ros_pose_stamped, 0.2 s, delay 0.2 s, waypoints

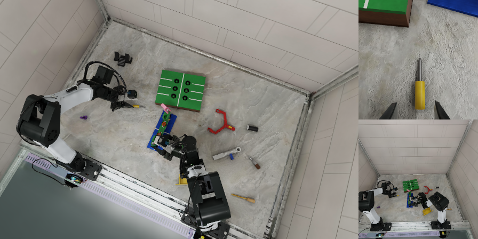R 225 24 78, -1 96 -28, -100 -1 0, 46. L 353 215 42, 23 -58 -78, -94 -33 -3, 37. Camera 128 -128 1012, 24 10 -97, 40 -92 0
right_pose: {position: {x: 0.2247, y: 0.0242, z: 0.0776}, orientation: {x: -0.568, y: 0.562, z: 0.426, w: 0.424}}
right_gripper: {position: 0.0463}
left_pose: {position: {x: 0.3534, y: 0.2154, z: 0.0419}, orientation: {x: 0.766, y: -0.550, z: 0.280, w: 0.181}}
left_gripper: {position: 0.0372}

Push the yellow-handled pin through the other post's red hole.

right_pose: {position: {x: 0.2227, y: 0.0241, z: 0.0746}, orientation: {x: -0.568, y: 0.562, z: 0.428, w: 0.422}}
right_gripper: {position: 0.0010}
left_pose: {position: {x: 0.3518, y: 0.2079, z: 0.0151}, orientation: {x: 0.773, y: -0.545, z: 0.267, w: 0.185}}
left_gripper: {position: 0.0387}
